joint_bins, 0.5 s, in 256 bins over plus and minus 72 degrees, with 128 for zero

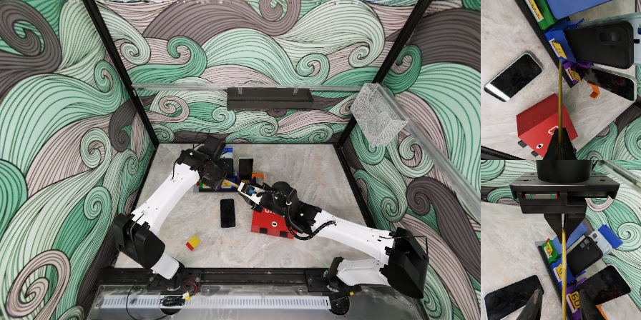R joints 52 77 49 10 -1 -26, 263 43 251, 57 76 -30, 79 -43 43, 36. L joints -27 90 91 -66 3 -89, 323 130 236, 36 -24 -90, 80 -43 43, 3. Camera -120 60 894, 64 0 -77, 0 -100 1

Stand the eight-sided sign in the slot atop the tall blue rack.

129 135 132 130 129 128 96 128 128 128 128 128 128 0
